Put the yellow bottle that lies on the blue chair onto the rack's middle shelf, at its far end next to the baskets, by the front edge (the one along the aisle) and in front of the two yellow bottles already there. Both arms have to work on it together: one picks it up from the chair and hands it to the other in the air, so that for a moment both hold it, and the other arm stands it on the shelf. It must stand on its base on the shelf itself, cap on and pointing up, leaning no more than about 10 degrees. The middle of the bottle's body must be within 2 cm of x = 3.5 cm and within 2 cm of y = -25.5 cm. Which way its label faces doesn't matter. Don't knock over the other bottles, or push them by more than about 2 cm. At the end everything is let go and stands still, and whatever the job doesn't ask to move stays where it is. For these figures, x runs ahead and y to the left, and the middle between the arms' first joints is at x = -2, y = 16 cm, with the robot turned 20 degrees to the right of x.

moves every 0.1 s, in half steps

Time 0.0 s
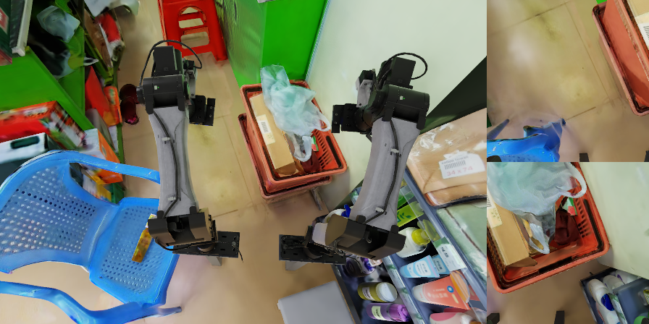C562 R571645355505587549600500490092 L464645363503586550600501492092

L485512492498500502488
L472526484494502501488
L452546469490504502493
L443552459490506502500
L435562444490512501500
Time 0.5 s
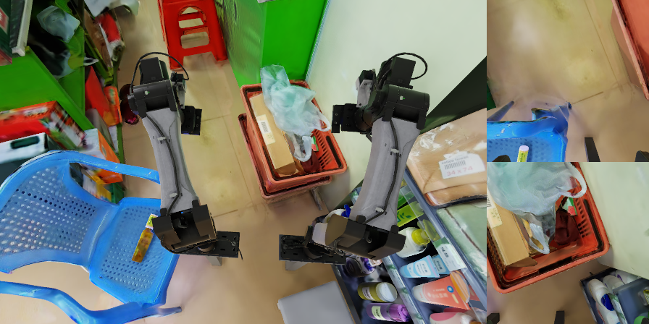C562 R571645355505587549600500490092 L455653359500591542600502495081

L430570437492516501500
L424582426492520499500
L426588424492522499500
L429590421494526499500
L431590421496528499500
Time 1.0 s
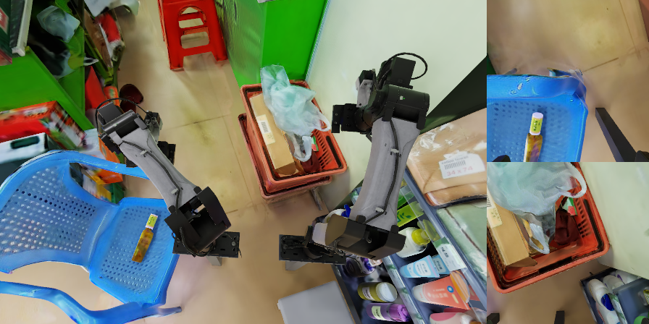C562 R571645355505587549600500490092 L435675340502596528600499496081

L431592419498528500500
L431594417500528500500
L434600413500528500500
L436602412500528500500
L439600408500526500500
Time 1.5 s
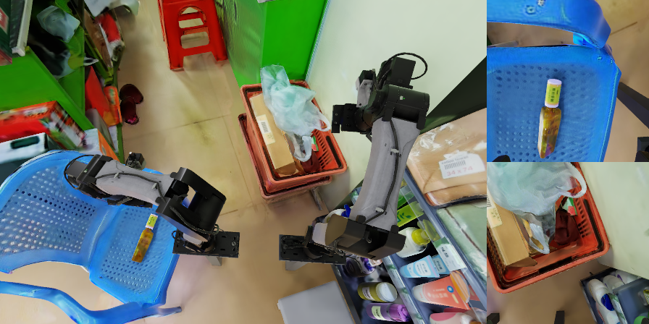C562 R571645355505587549600500490092 L420696319505597522600497491081

L440600402502526502500
L446598399501526504500
L453596396499526506500
L463584408499524506500
L472574417497522504500
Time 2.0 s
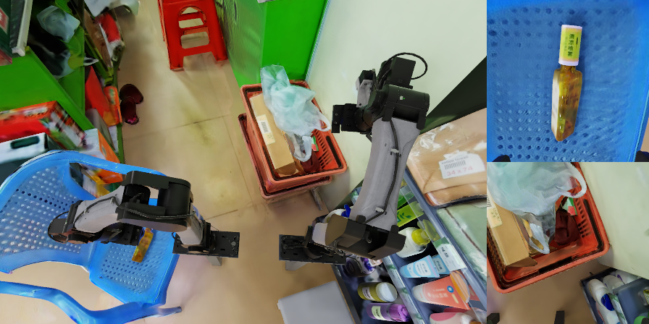C562 R571645355505587549600500490092 L408715297505598521599499485081

L483560435497520504500
L494550447500516502500
L505532468500514498500
L512518486501510496500
L516510500501508492500
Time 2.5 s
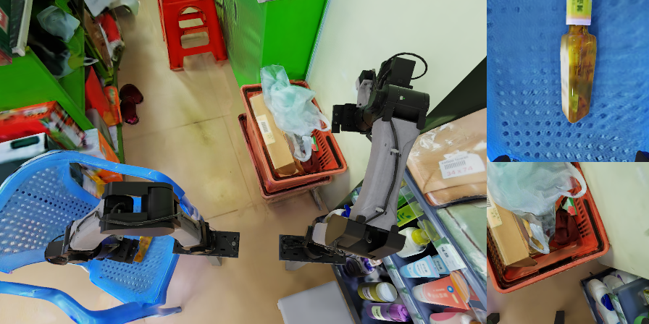C562 R571645355505587549600500490092 L404721289501598519598503478081

L520508503503504490500
L524506504504504488500
L524506504504502488500
L524506504504502488500
L524506504504502488500
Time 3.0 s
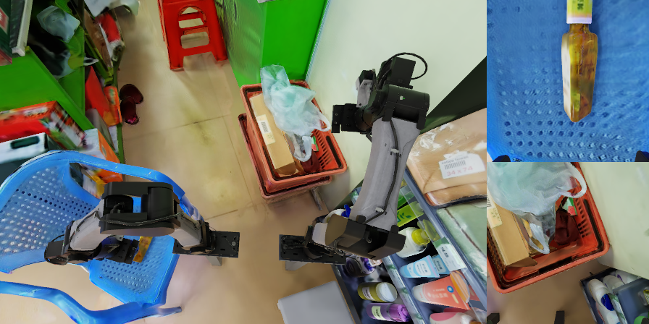C562 R571645355505587549600500490092 L404721289501598519597504477081

L524506504504502488500
L524506504504500488500
L524506504504500488500
L524506504504500488500
L524506504504500488500
L524506504504500488500
L524506504504500488500
L524506504504500488500
L521504505503500490500
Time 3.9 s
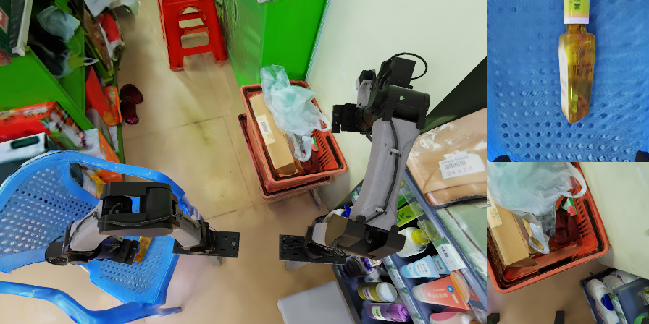C562 R571645355505587549600500490092 L404722288502598519597503477081

L519502505503500492500
L519500505503500492500
L518500505503500492500
L518500505503500492500
L518500505503500492500
L518500505503500492500
L516500504503500492500
L516500504503500492500
L513500506503500494500
L511498506
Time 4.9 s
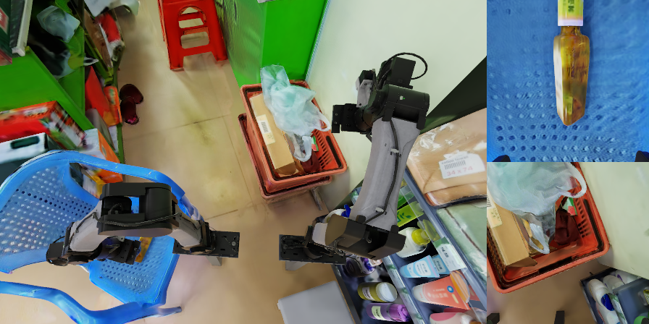C562 R571645355505587549600500490092 L406722288504598519597501476081

L509498505
L509498505
L509518509503500492500
L506540511506500487500
L506566517507500481500
L497580520509502483500
L485576522508502489500
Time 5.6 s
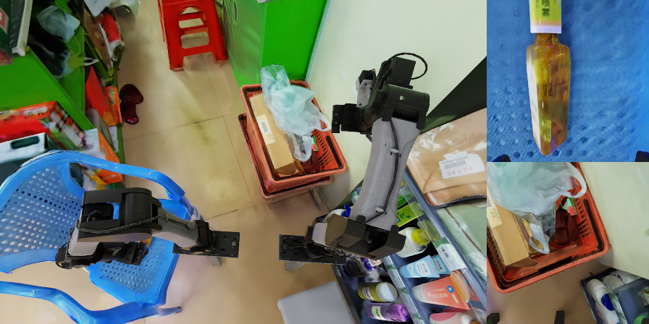C562 R571645355505587549600500490092 L410734289518596522596487476081

L478572525509500495500
L472562528508500501500
L468554528507500505500
L466532523505498507500
L469526522505496509500
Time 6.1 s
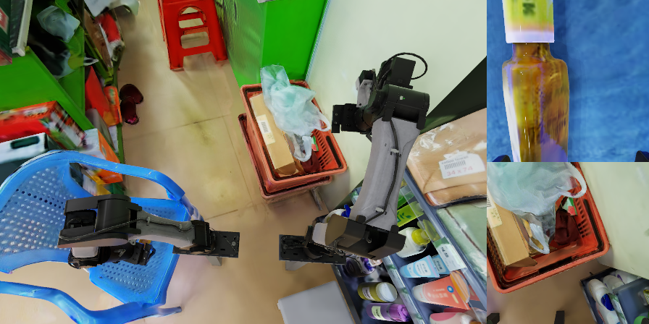C562 R571645355505587549600500490092 L411746291524594523595482474081

L470522522505496509500
L476526523505496507500
L484524524505496505500
L487520522505496505500
L489518521505496505500
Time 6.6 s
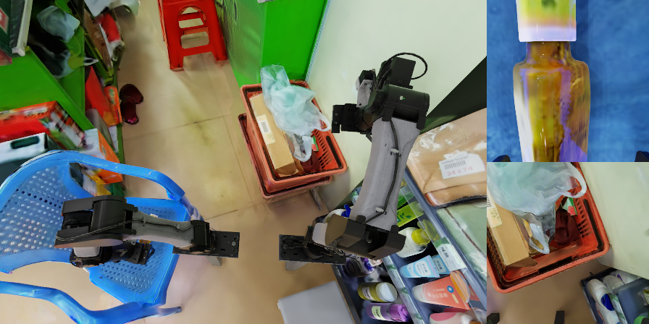C562 R571645355505587549600500490092 L409750292521595523595485474081

L495518521504496503500
L501520522
L502518525
L501514520504496499500
L501510518506496499500
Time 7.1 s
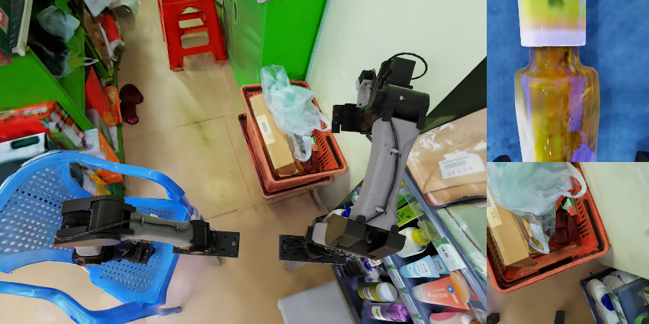C562 R571645355505587549600500490092 L409752293520595523596486474080

L501510518506496499500
L501508518506496499500
L501510518506496499500
L501510518506496499500
L501508518506496499500
L501508518506496499500
R500500500500500500470 L501508518506496499460
R500500500500500500470 L501510518504496499460
R500500500500500500485 L500508516504498501460
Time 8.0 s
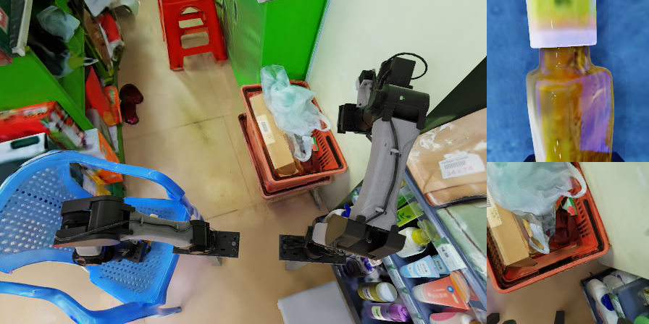C562 R571645355505587549600500490063 L408753293520595524596486475043

L502504514504498499460
L504504515504498499460
L502504514504498499460
L502504514504498499460
L504504515
L502504514
L500488514
L500472512
L496446512
L495420509
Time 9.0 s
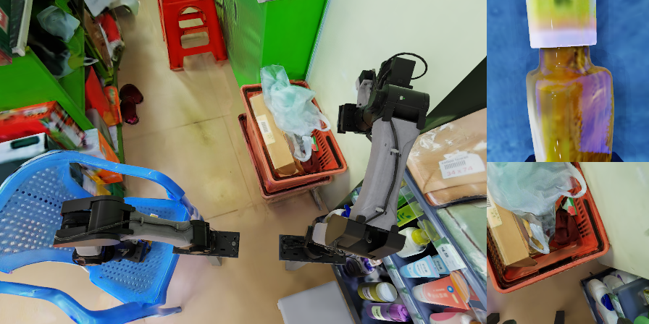C562 R571645355505587549600500490063 L409752294521595524596485475042

L496382516
L497360520508498499490
L511346534510498498490
L529342549515500494490
R494498501504500501500 L556348573520500489490
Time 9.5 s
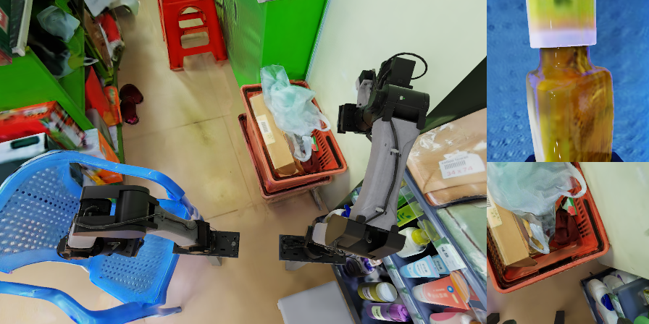C562 R571645355505587549600500490063 L409730297519595526596488473042

R486496500508498501500 L572352589524500485490
R478494501514498502500 L587366606529500484490
R472488500520496503500 L602378618533500483490
R465478501528496504500 L617394626533502481490
R461474504531496507500 L629408628536502477490
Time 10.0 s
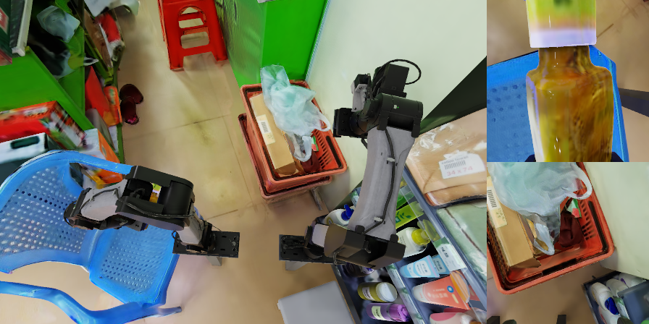C562 R568646354504585553600500492063 L423710316524590537593490464042

R454474507537494510500 L631418628536504475490
R450472511539492512500 L629426626536504473490
R446470510542492514500 L631430625536506473490
R440464511546490515500 L632434621539506471490
R438464509550488517500 L630432616543508472490
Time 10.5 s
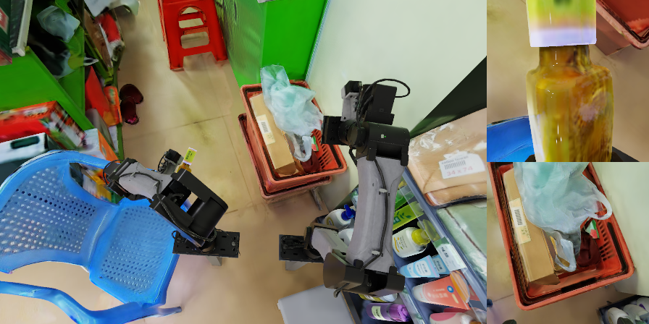C562 R559646352497574567600506497063 L450702338541579546585485449042

R438460509552488518500 L626430616545508472490
R440456509554486518500 L627422612549512471490
R440452509554486518500 L629414610549516469490
R442450508554486520500 L631402600552520465490
R445448506554486520500 L636394595552524463490
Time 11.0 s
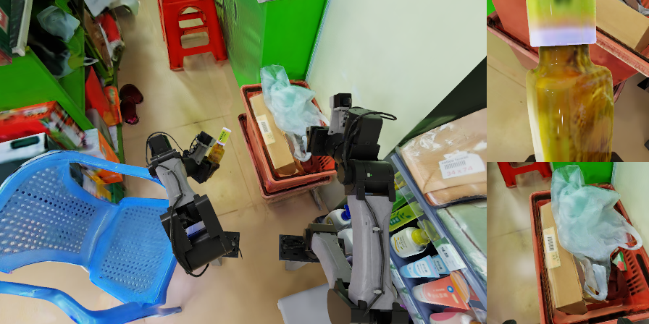C562 R550645351487557581599513507063 L474696353558565550574484435042

R451448505551486522500 L637382585554526462490
R455448503548486519500 L638372577556528460490
R459448502544486519500 L638362565557530458490
R460446500542486518500 L637354555559530458490
R466452499538488516500 L631350542559530458490
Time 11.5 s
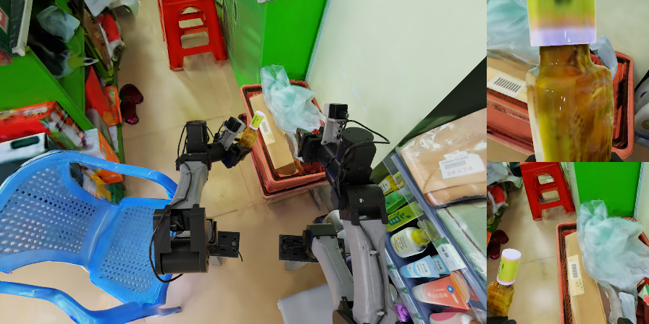C562 R542642349476535591597519518063 L505683363579540546555485418042

R468454497534488515500 L627352531557528458490
R474454496532490515500 L608362520551524459490
R477456495530490513500 L594366510548520463490
R481460495525492510500 L572376507545514466490
R484462496521494509500 L558386505543510470490
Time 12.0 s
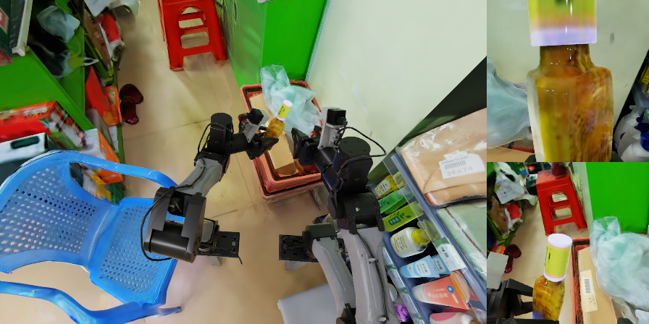C562 R539641349472525593595521523063 L523672365591520537540487409042

R488464498517494507500 L535404507538504475490
R492468499515496506500 L517418509533500481490
R494472497513496506500 L507426509530498486490
R494472497514496504500 L503434507528496488490
R492474497512496504500 L503438507528496490490
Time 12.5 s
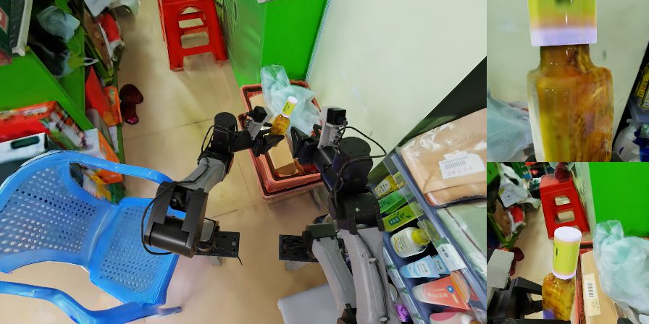C562 R538640349470523593594522525063 L527668365593513536537489408042

R492474497512496504500 L503438505528498490490
R494474497512496504500 L503440505526498490490
R494474497514498504500 L503440505526498490490
R494474497514498504500 L503440505526498490490
R494474497514498504500 L503442505526498490490
R496474497512498504500 L503442505525498492490
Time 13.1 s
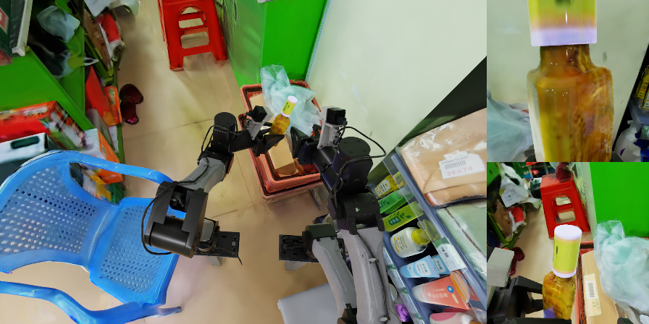C562 R538640349470523593594522525063 L527668365593512536537489408042

R496474497512498504500 L503442505525498492490
R496474497512498504500 L503444505525498492490
R496472497512498504500 L503442505525498492490
R496474497512498504500 L503442505525498492490
R496474497512498504500 L503442505525498492490
R496474497512498504500 L503442505525498492490
R496472497512498504500 L503442505525498492490
R496474497512498504500 L503444505525498492490
R496474497512498504500 L504448503524498491490
R496476497512498504500 L502454502519498493490
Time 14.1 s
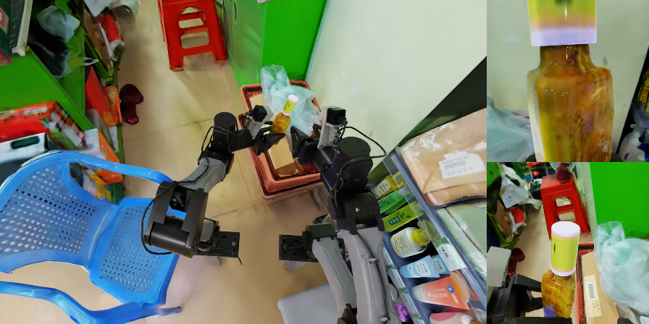C562 R538639349470522593594522525063 L528665366593509536537493407042

R496476497512498504500 L502458500517498494490
R496478497510498503500 L500462500515498494490
R496480497510498503500 L500462500515498494490
R496480497510498503500 L500462500515498494490
R496480497510498503500 L500464500515500494490
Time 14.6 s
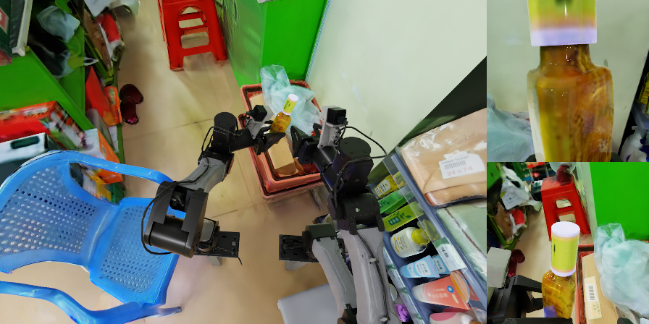C562 R538639349470522593594522525063 L528665366593509537537493407042

R496480497510498503500 L500464500515500494490
R496482497508498503500 L500464500513500496490
R496482497508498503500 L500466500513498496490
R496484497508498503500 L500468500513498496490
R496486497508498503500 L500468500513498496490
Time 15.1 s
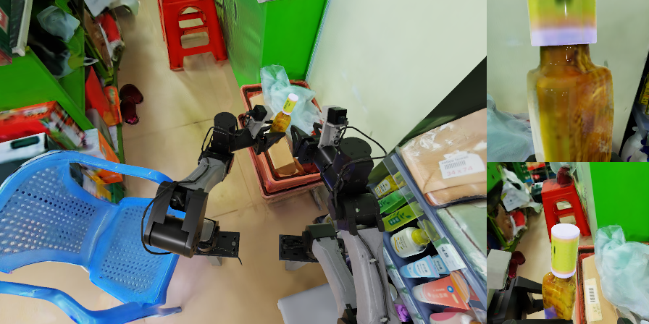C562 R538638349470520593594522525063 L528665366593508537537494407042

R496486497506498503500 L500466500513500496490
R496488497506498503500 L500466498513500496490
R492492513503498505500 L500468498513500496490
R488492527501498504500 L500470500511500496490
R480498552497496506500 L500472500511500496490
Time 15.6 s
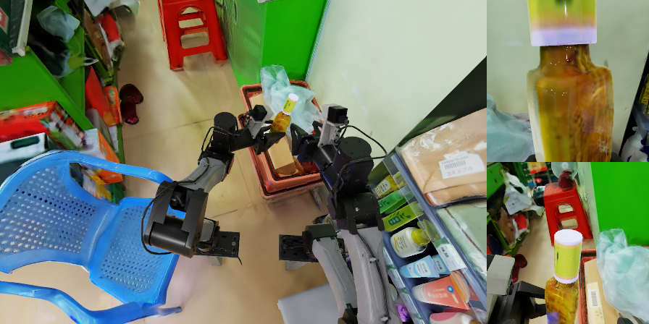C562 R537638350469519593594523526063 L528665366593508537537494407042

R475506573493496505500 L500472500511500496490
R474504583495498505500 L500474500510498498490
R472494583501500506500 L500476500508498497490
R475480571509502505500 L500476500508498497490
R483468562513504506500 L500478498508500497490
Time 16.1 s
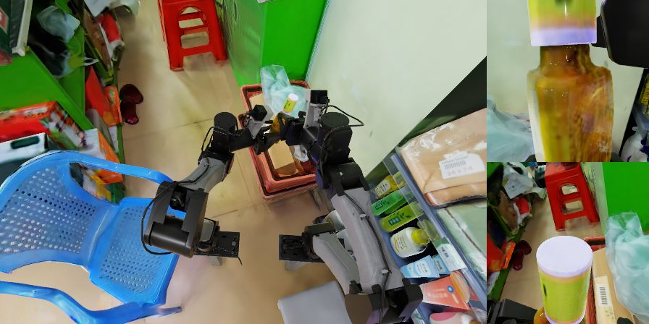C562 R531646364466529589592527527063 L528665366593508537537494407042

R491462547516504504500 L500480500508500497490
R494460538516504504500 L500480500507500497490
R496456524516504502500 L500480500507500497490
R498458516514504502500 L500480500508500497490
R499460510512502502500 L500480500508500497490
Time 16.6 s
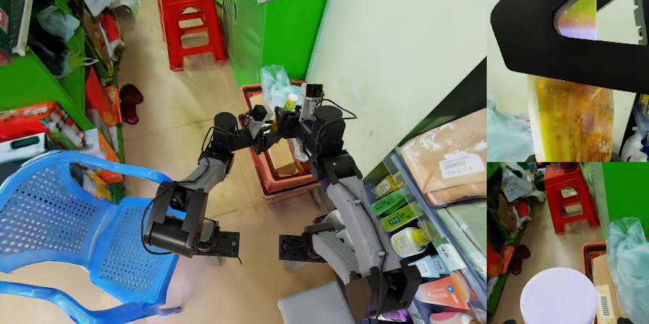C562 R529646370466528590592527527063 L528665366593508537537494407042

R501462508512502504500 L500480500508498497490
R501464508510502503500 L500482500507498497490
R501466508510502503500 L500480500507500497490
R501468508508502501500 L500480500507500497490
R501468508508502501500 L500480500508500497490
R501468508508502501500 L500480500508500497490
R501468506508502501500 L500480500508498497490
